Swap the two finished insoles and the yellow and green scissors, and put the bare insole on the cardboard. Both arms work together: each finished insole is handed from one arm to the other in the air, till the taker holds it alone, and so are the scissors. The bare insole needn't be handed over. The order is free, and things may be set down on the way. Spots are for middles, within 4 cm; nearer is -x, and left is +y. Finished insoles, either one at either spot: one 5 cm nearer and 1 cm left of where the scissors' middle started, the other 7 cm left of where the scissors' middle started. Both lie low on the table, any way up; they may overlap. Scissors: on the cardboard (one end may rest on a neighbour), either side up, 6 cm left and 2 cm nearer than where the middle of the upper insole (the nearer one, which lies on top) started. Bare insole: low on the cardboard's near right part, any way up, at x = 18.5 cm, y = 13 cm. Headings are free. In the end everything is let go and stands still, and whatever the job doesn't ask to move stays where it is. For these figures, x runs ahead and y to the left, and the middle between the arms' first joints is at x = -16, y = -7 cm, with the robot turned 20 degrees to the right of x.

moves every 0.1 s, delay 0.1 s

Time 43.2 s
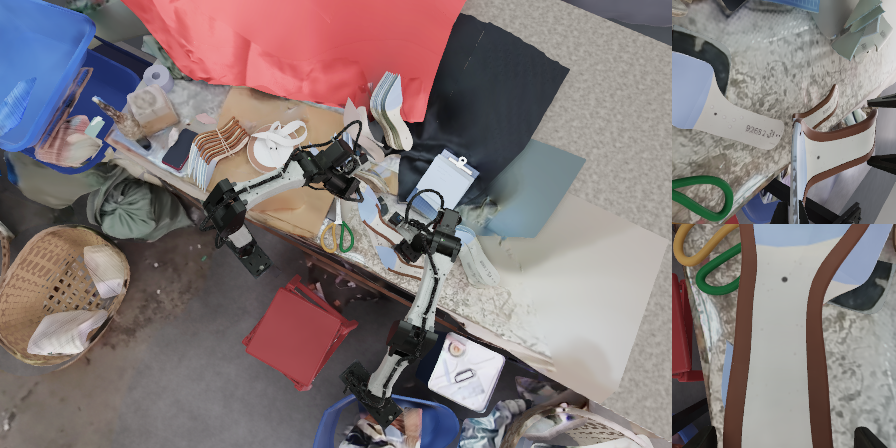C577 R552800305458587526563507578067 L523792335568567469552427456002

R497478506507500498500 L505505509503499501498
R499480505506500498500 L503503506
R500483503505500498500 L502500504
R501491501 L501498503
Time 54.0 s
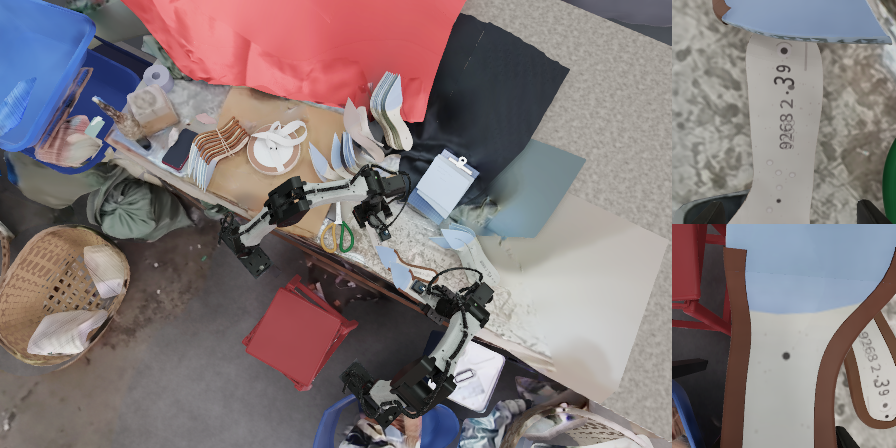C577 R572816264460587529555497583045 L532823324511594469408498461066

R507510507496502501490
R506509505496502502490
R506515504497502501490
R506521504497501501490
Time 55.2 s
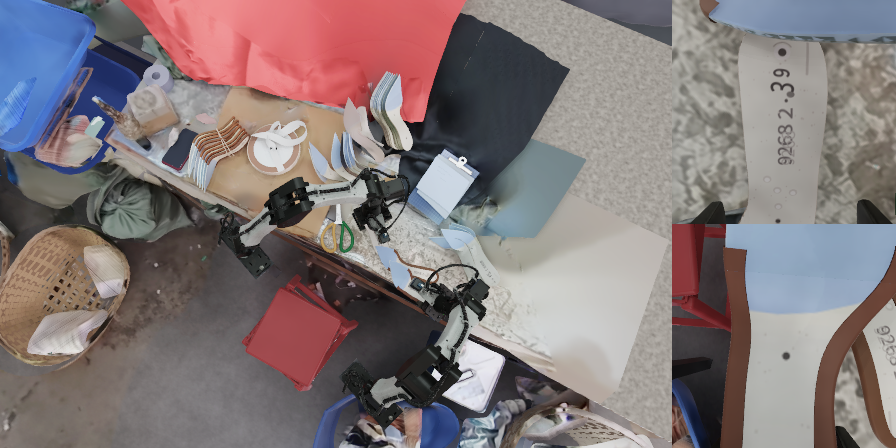C577 R572827264459587526556502583045 L532829322511594469407499463066

R507527506 L510519488498499497500
R507525506 L508515490497498497500
R507521506 L505509492497497498500
R506519505 L504506493497497498500
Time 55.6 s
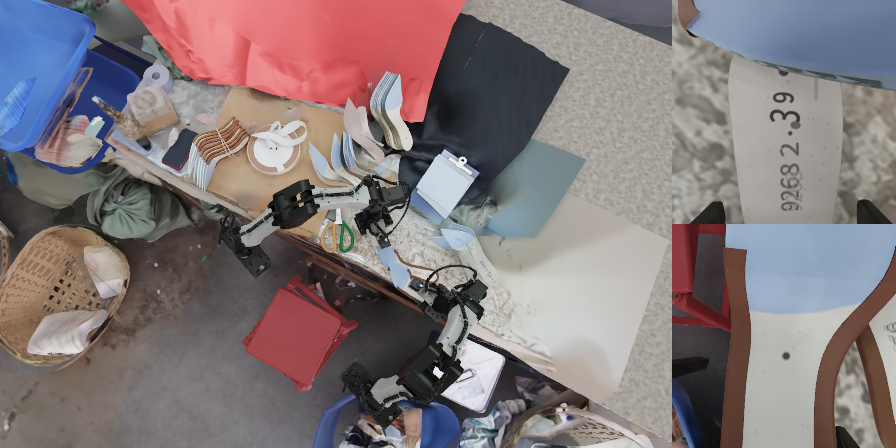C577 R572830265460588526556501583045 L534834320512594469407501464066

R506517505 L503504493497498499500
R505517504 L502504493497498499500
R505517504 L501503492497498499500
R505517504 L501503492497498499500
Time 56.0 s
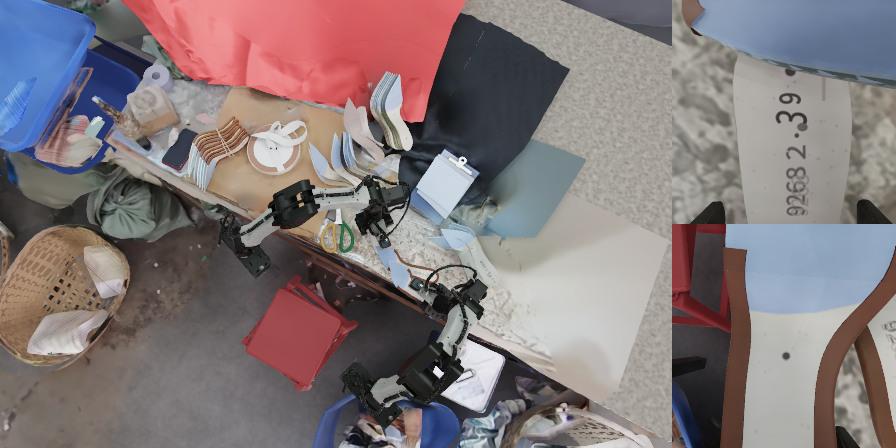C577 R573831265460588527556500583045 L535834320513594469407501464066

R504514503499501500515 L501502493497499500500
R504507502500501500515 L502500495
R504504502500501499514 L501500496499500500460
R502502501 L500500499499500500460
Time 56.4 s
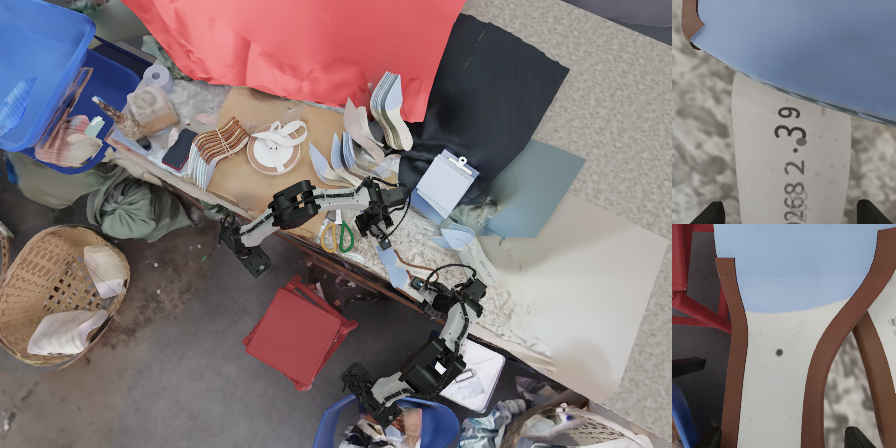C577 R573835266459588526556501583058 L535835318514593467407501463048

R507487496 L500500501500499500460
R512473491 L499500501500499500460
R501464486501505500500 L499500501500500500460
R489457481503509501500 L499500501500500500460
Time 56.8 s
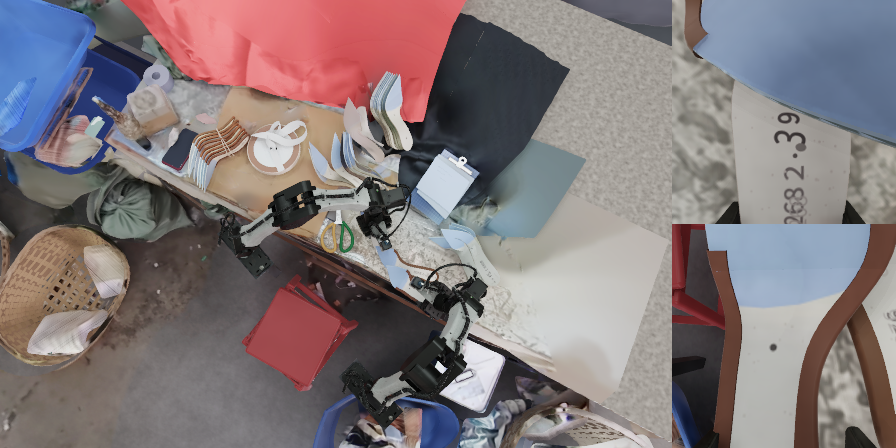C577 R575834266460588527557501582058 L535835318514593467407501462046

R480459479503510501500
R469464489504513502496 L496495507
R463473499505516503500 L492491513
R456481506506518504500 L489486516
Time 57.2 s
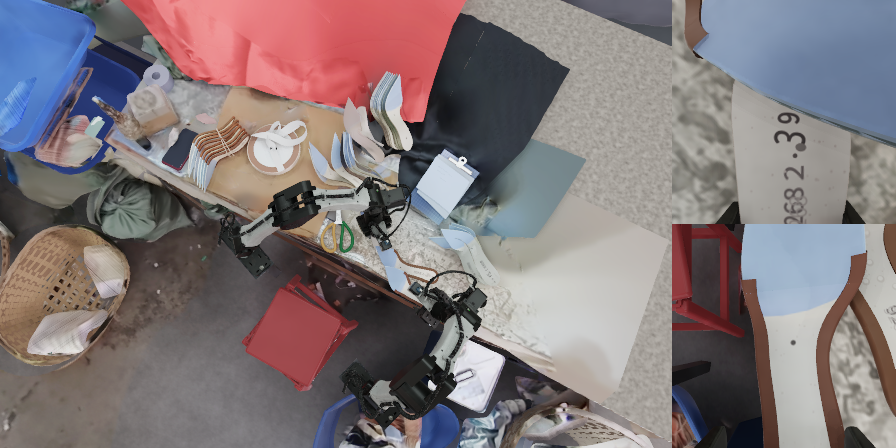C577 R568825259464588531566501575055 L535835318514593466407501462046

R456482519508519503493 L482482519
R462481528510520501494 L475478520502500501490
R465482533511521501500 L469473518503500502490
R478484528510518501500 L474473514503500501490
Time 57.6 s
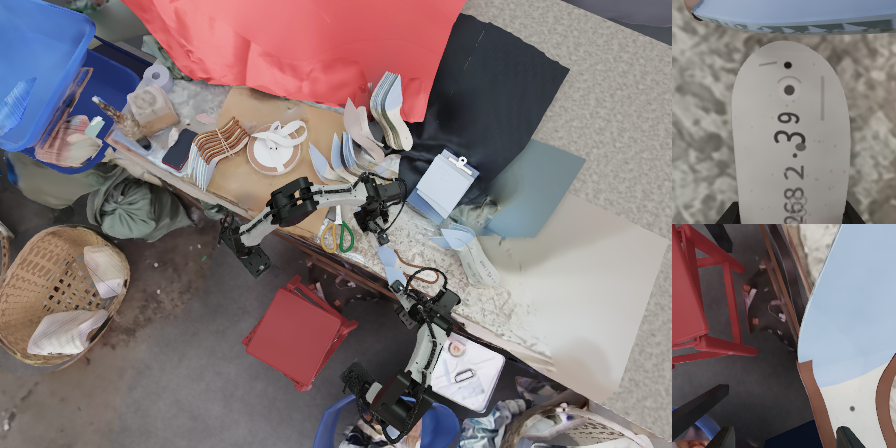C577 R551825262467587537576502565049 L531834322514592464408499460046

R480485527510519500493 L471469508504500500490
R480485529510520499493 L466468504505500499490
R471485530510520498500 L460466503505499499490
R480483527510517498500 L472468506506499497490
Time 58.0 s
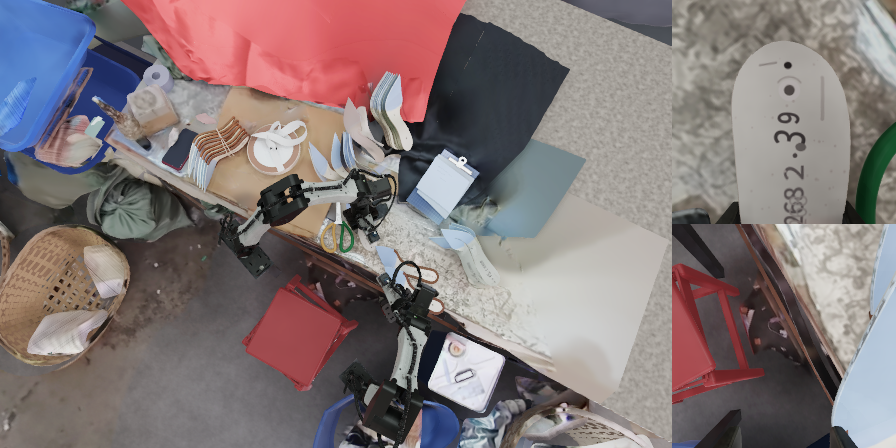C577 R541825266471586542584502554043 L522831322512592463409495458046

R484482529511519498494 L473471510506499497490
R483482531512521498494 L469476511506498498490
R474483533512522498500 L461478512506498499490
R481481530512518499500 L471478512507499498490
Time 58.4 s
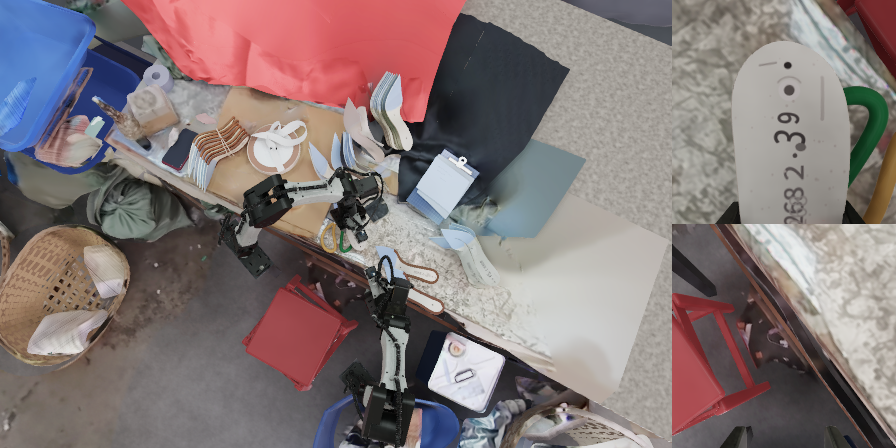C577 R529826272478586547591501542038 L510827321512592464411494455046

R485480533513520499500 L473478514507499497490
R484482535513522499500 L469482515507499498490
R476484538513522499500 L461485517506499499490
R481486533511518500500 L470485516507500498490
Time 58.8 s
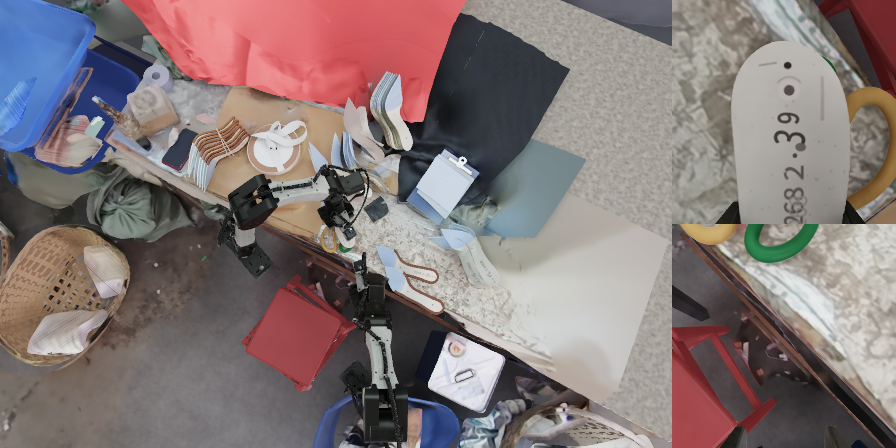C577 R519826277486584552596498529038 L501825324514593465413495451046

R485484538512520500495 L471486517507501498490
R483479545515522500495 L467489518506501499490
R474477551516522500500 L461491521506500500490
R480477543515518501500 L468490519506500500490
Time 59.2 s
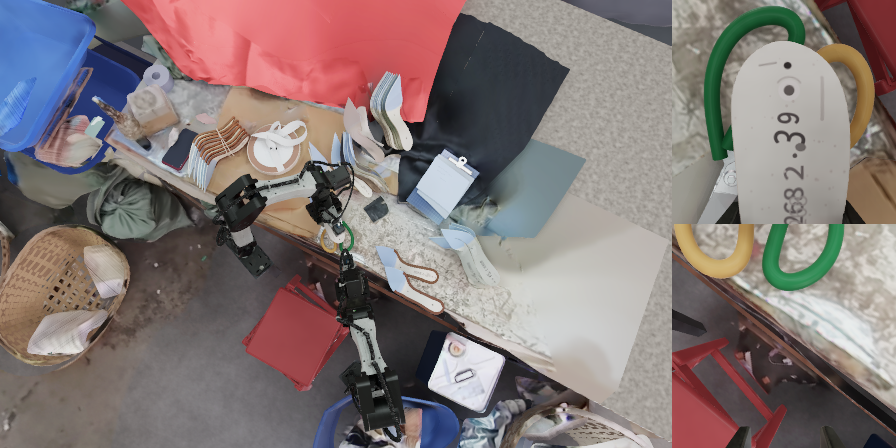C577 R510829283495584555599496515034 L492824328516593467415496447046

R483478543515520501500 L469492519506501500490
R482479543515521501500 L468495520506502501490
R475481546514521501500 L464498522505501501490
R479481539513518501500 L469496519505502501490
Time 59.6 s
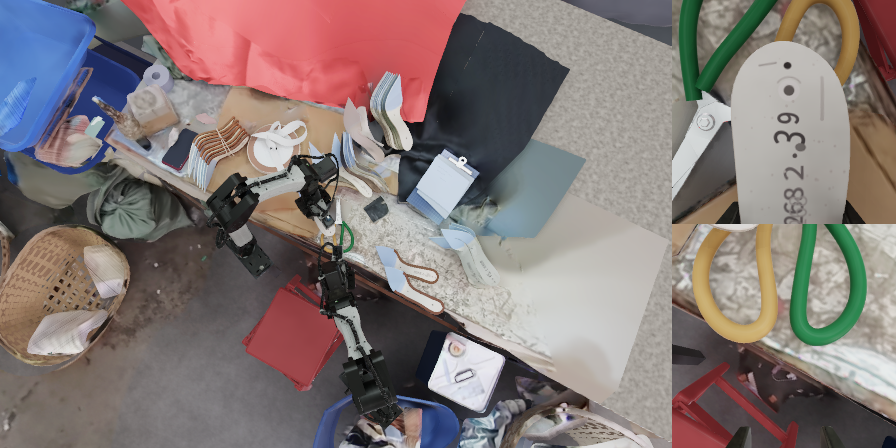C577 R501830292504581559600495500034 L484826334518593468417496444046

R485480535513517501500 L474496517506503501490
R491482529511516501500 L478495515506503501490
R490485526509514500500 L479496514506503501490
R491487522508512500500 L481495514505503501490
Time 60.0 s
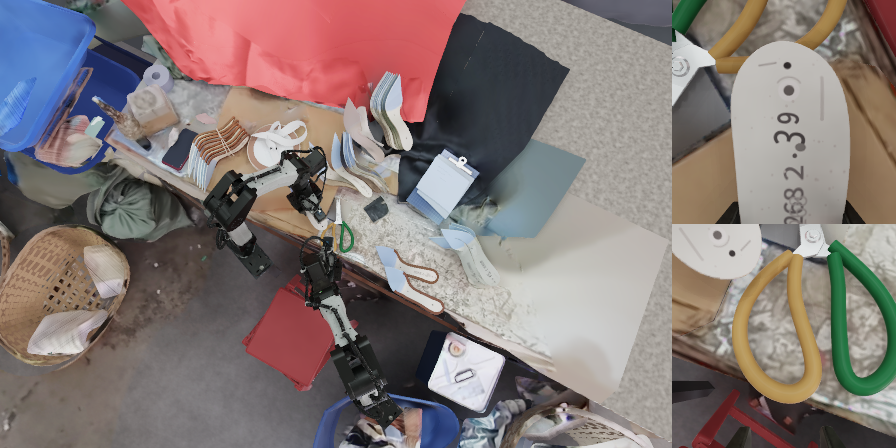C577 R496829299509577563599497489034 L479828337518593469418496442046

R494487518507511499500 L484495513505503501490
R497487516506510499500 L486494511505503501490
R498487515506509498500 L486495510505503502490
R498487514505507498500 L487496509505503502490
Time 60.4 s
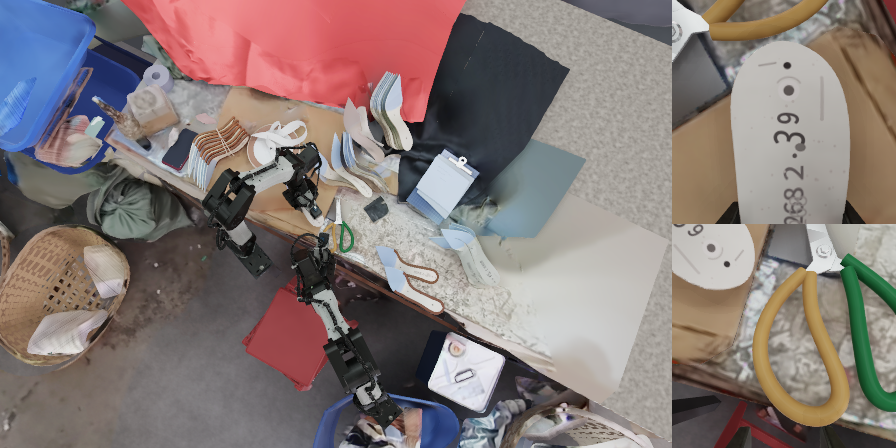C577 R492829303514576564598499480034 L476828341519593470419498442046

R497487513505507498500 L486497508504503502490
R497488513505506498500 L486497508504502502490
R498487512505506498500 L488497508504503502490
R501488510505505498500 L491496506504503502490
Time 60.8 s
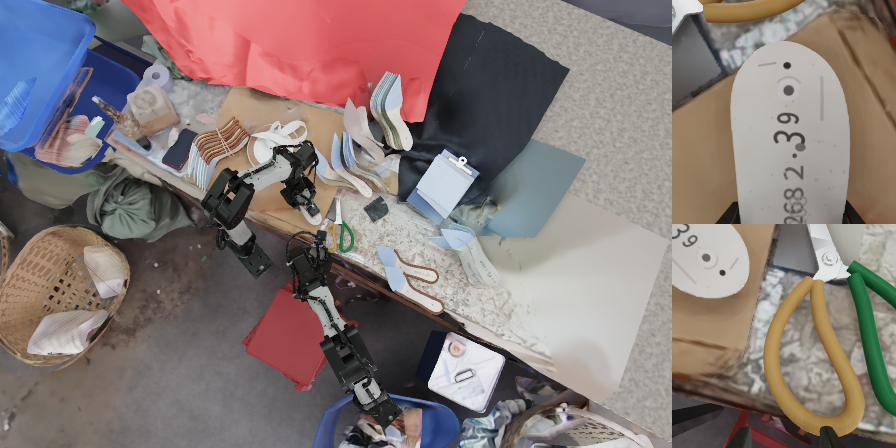C577 R490829305516575564597499477034 L474829342519593470419498441046

R502487509504504498500 L492495505504503502490
R503487508504503498500 L493495504504503503490
R503487509504503498500 L493495504504503503490
R503487508505502498500 L493495504504503503490
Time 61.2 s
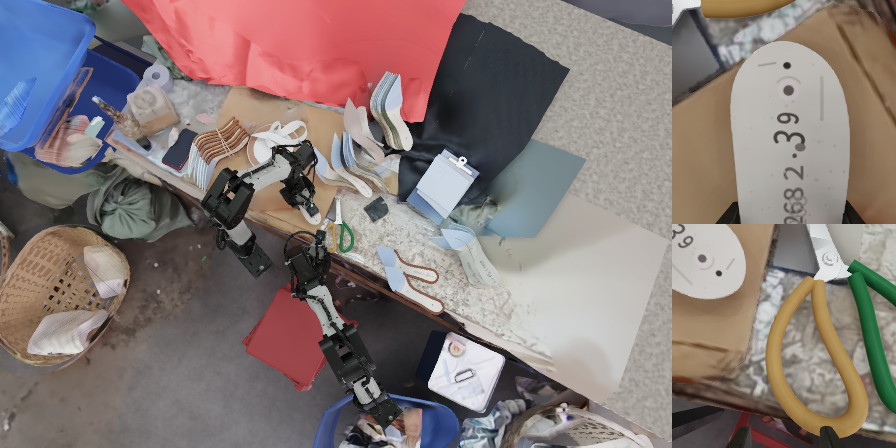C577 R490829305518575564597498475034 L474829342519594471419498442045

R502489508504502499500 L494495504503502502490
R502492505503501499500 L495495502502501501490
R500494504 L497494501
R500496502 L498494500
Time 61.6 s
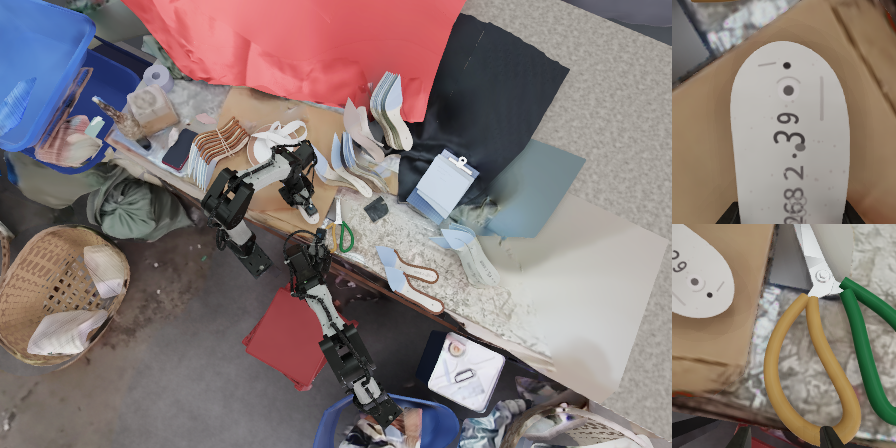C577 R490827306520573565596498474034 L473829343517595472418498443045

R500498501 L499495500
R499498501 L500497500
R499498501 L501498501
R499498501 L502499501
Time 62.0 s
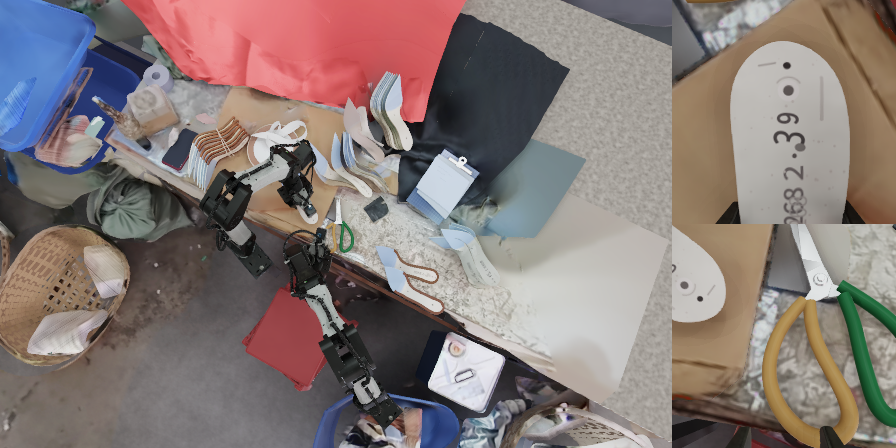C577 R491827307520573566596498473034 L472828343516595472418497443045

R499498501 L502499502
R499498501 L502499501
R499498501 L502499501
R499498501
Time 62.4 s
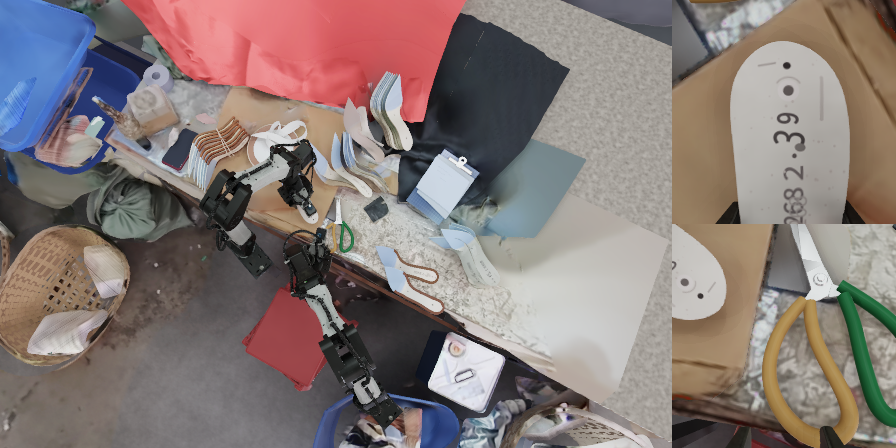C577 R491827307520573566596498473034 L472827343516595473418498443045

R499498501
R499498501
L501506500500501500490
L501513499
L501517500
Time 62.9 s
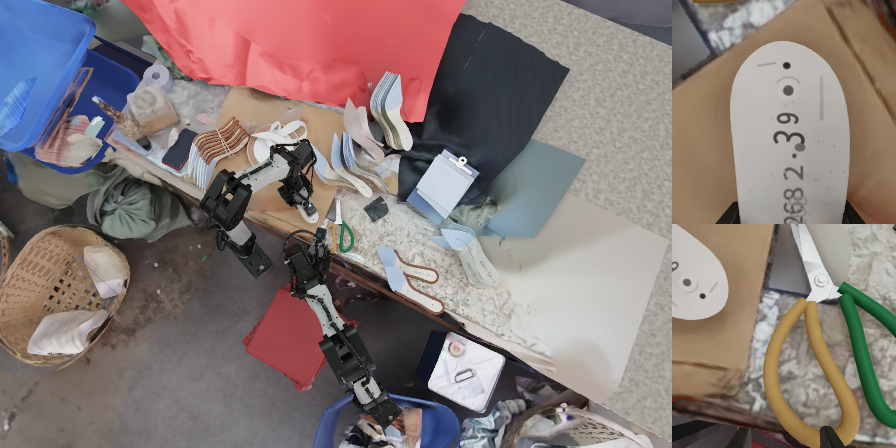C577 R490827307520572566596498473034 L472827343516595473418498443045

L501521499500502499490
L501523498
L500523498
L501520498
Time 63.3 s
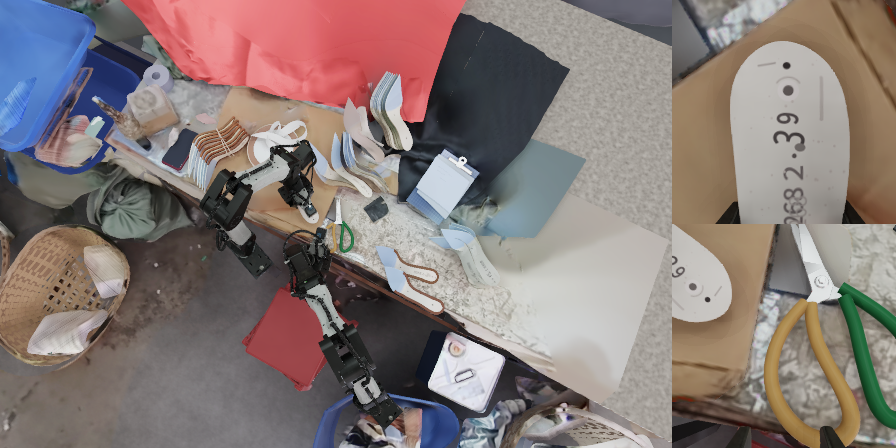C577 R490827307520572566596498473034 L472829344517595474417500444045

L500517498
L500515497
L499515497
L499515496
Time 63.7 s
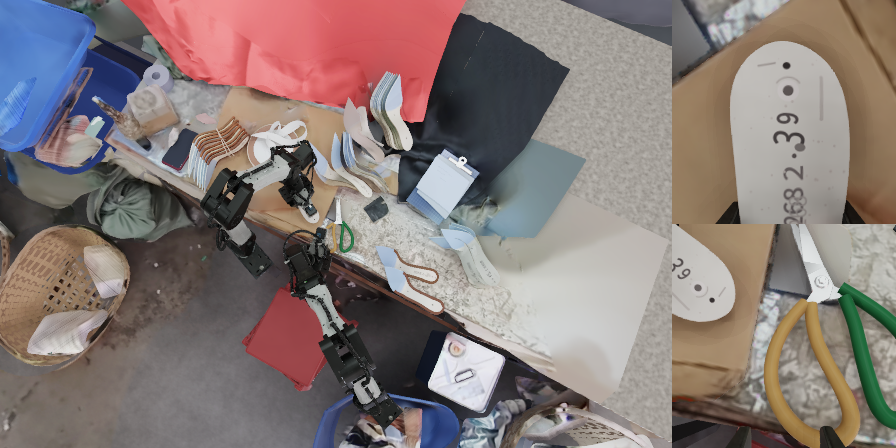C577 R490827307520572566596498473034 L473830344518595474417500444045

L499515496
L499512497499501501514
L501506499500500500513
L501502500500500500512
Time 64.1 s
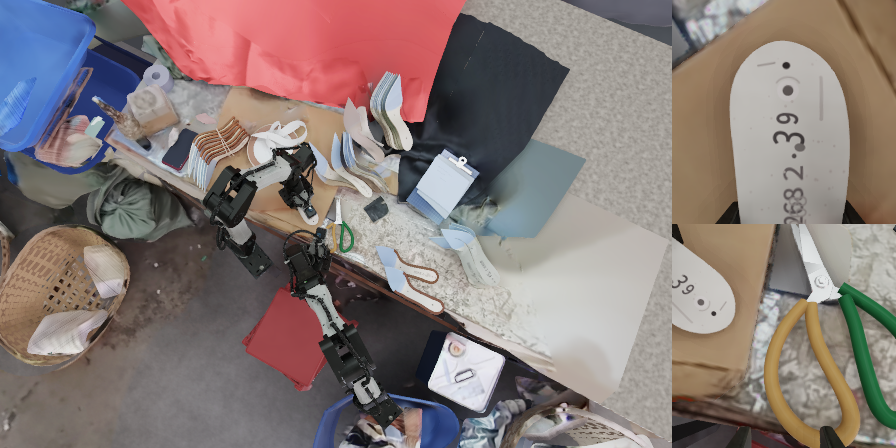C577 R490827307520572566596498473034 L472833343516595473417498444051

hold
L497487502
L494473506
L495464507499494502500
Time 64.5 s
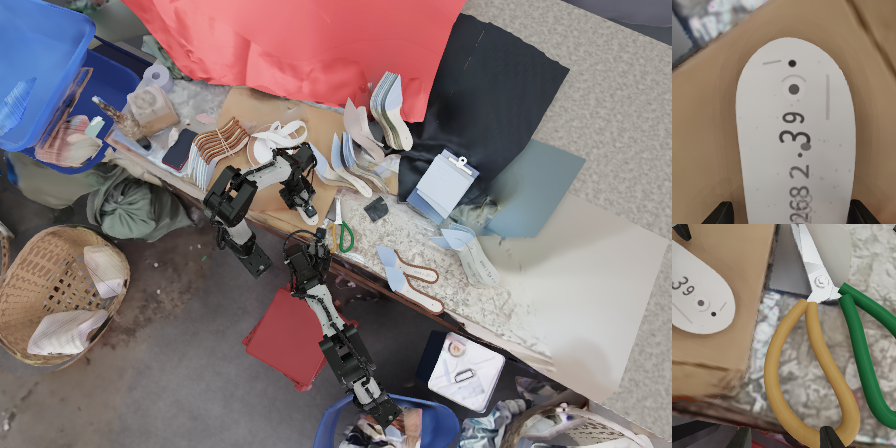C577 R490827307520572566596498473034 L472833344517595473417499445057

L496458507499489503500
L498463500499482506500
L500468496498476508500
L501474495498472509500
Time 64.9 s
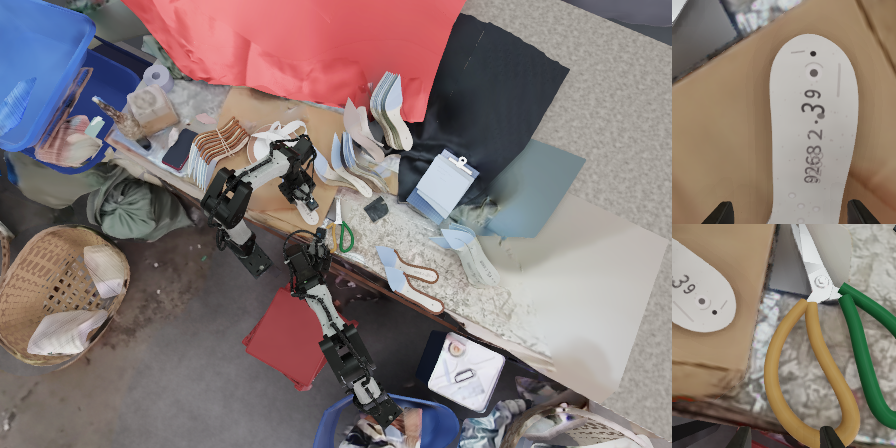C577 R490827307520572566596498473034 L473825347518595475424497435057

L503477495498471510500
R500504507502501500500 L503477496499470510500
R501509513503501500500 L504476498500469510500
R502515520504501500500 L504475499501468510500
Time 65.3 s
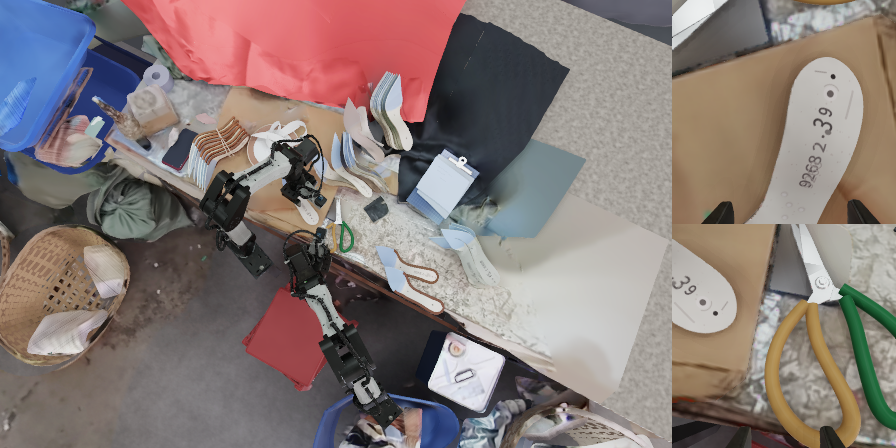C577 R490826308519571567596499474034 L475822345516596476443489419057

R504523525503501499500 L504475499501468510500
R506530525 L504475499501468509500
R509532523 L503476499501468509500
R508527518 L503475500501468509500
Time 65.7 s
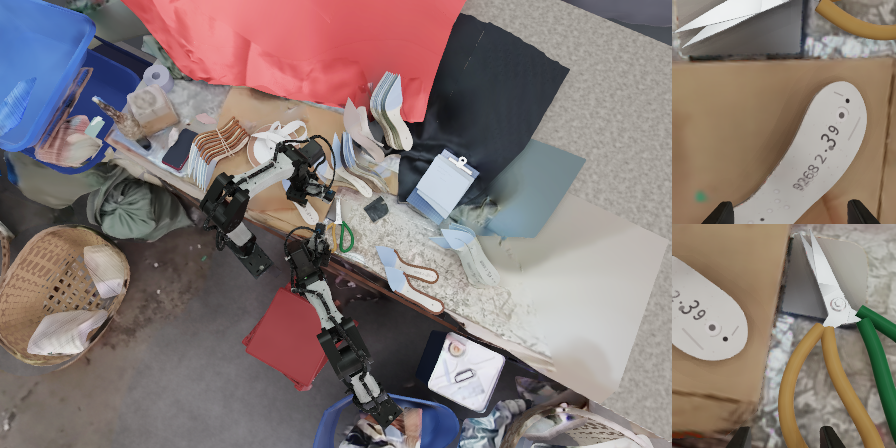C577 R490829313519569570596500474034 L478819344514597479464485408057

R505522515 L504475500501468509500
R503518510 L504475500502468509500
R502517507 L503476499501468509500
R503517504 L503477498501468510500
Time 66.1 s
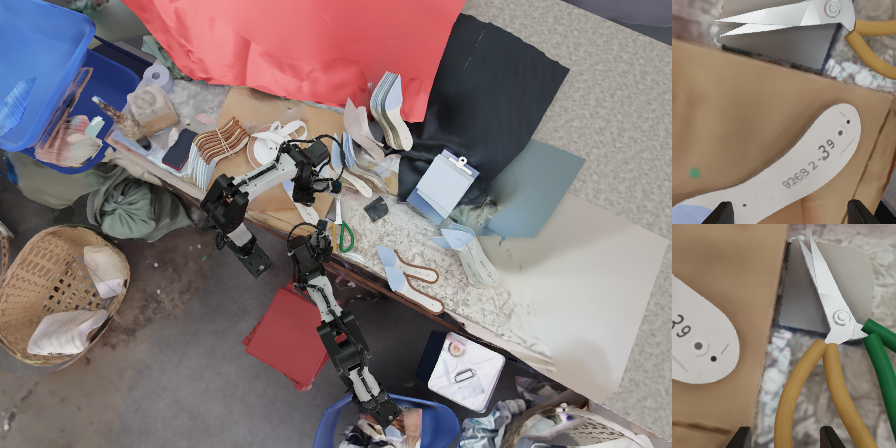C577 R491831316519568570596500473034 L481816343512598482492483402057

R503517504 L503478499501468510500
R503518503497501499500 L503479499501468510500
R503518503497501499500 L503482499501468510500
R504516502 L503484498501467509500
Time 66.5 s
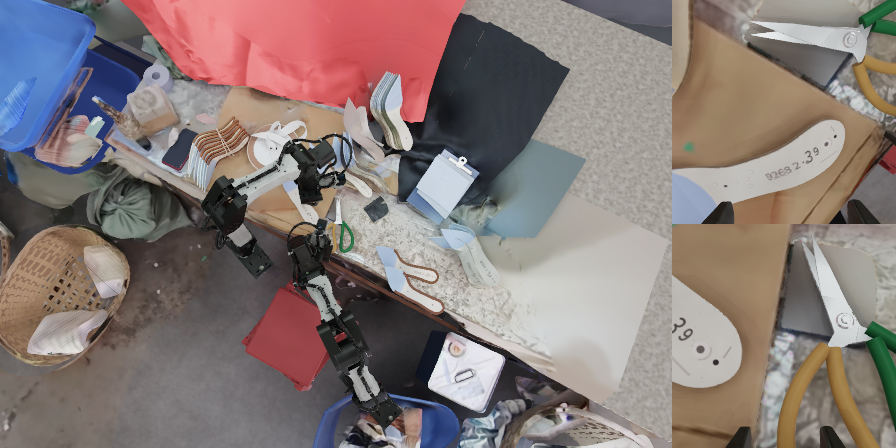C577 R491832317519568570596500473034 L484811343510598485519483403057

R503510500 L504485498501467509500
R501503501500500500467 L504486499502467508500
R500501500500500500467 L506486500502467507500
R499501500500500500487 L506486501503467506495
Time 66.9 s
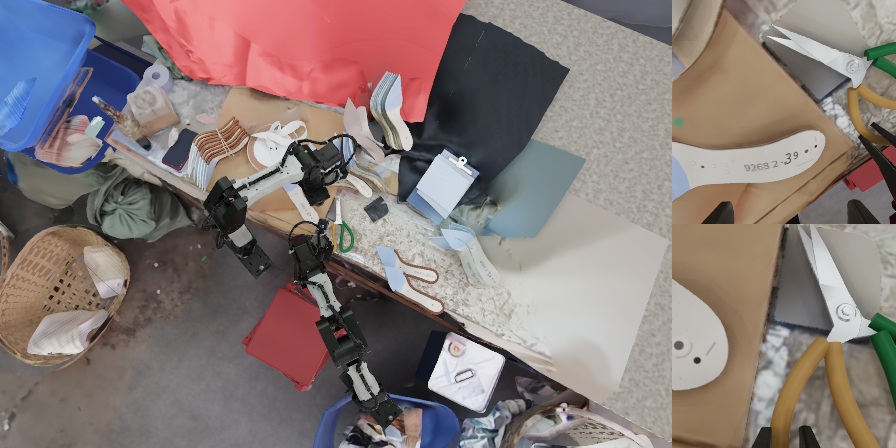C577 R492835317520570569596499473009 L488808341509599487549485414057

R500501499500500499493 L506486501503467506495
R500501499500500499493 L506486501504467506495
R500500499500500499493 L506486501504467506500
R500493499 L505486501504467506500
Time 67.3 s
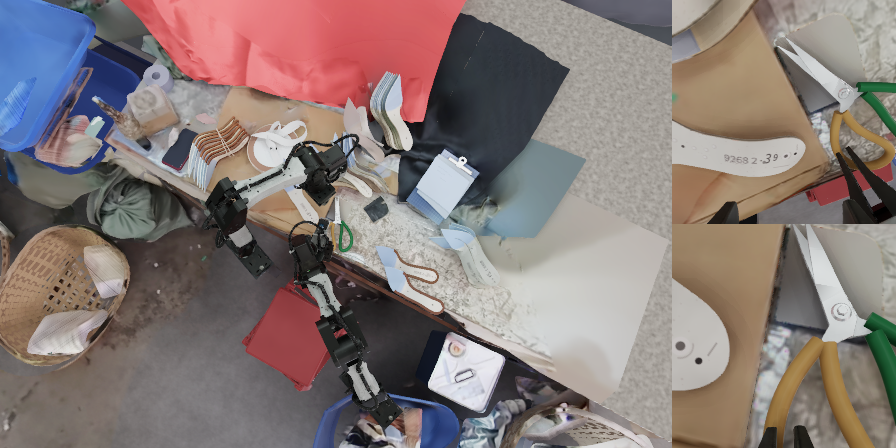C577 R492835317520570569596499473009 L491806340508599490569487429052

R500486499 L505486502505467506500
R501476499 L505486503505467506500
R501467498 L505487502505467506500
R500456495500496500493 L505487503505467506494
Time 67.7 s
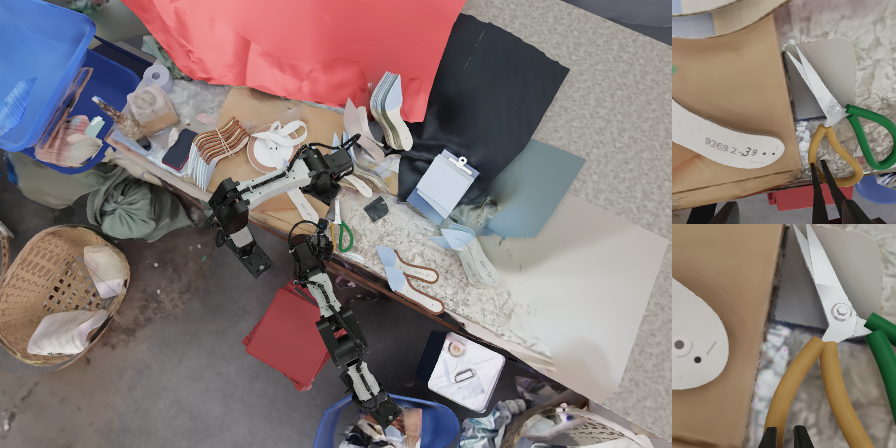C577 R492835317520570568596498473009 L494803340507600494586491450051

R499445493501493500493 L504487502505467506494
R497433489502489501493 L504486503505467506495
R498426488504487501493 L504486502506467506500
R499428485503485501493 L504485502506467506500
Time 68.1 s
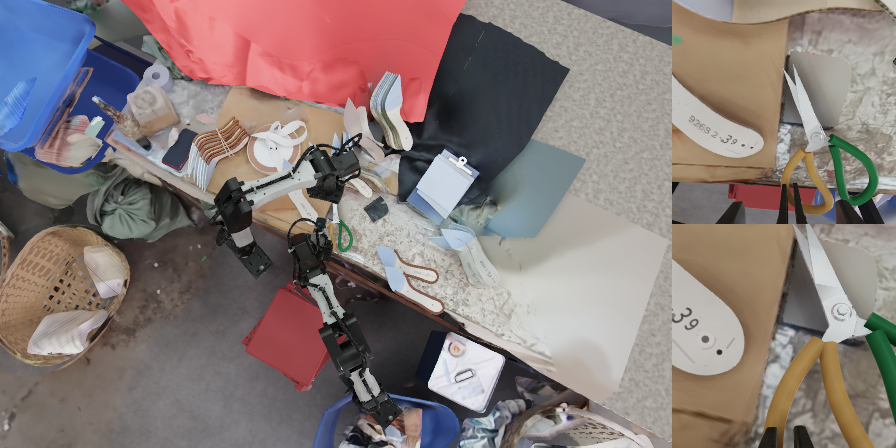C577 R490824316514571569598498481009 L499801339505600497598495480045

R501436480501485500493 L503486502506467506500
R505447476498484499493 L502485502506467506500
R507453474497483499493 L502486502506467506500
R515469482498483499493 L501486502506468505495
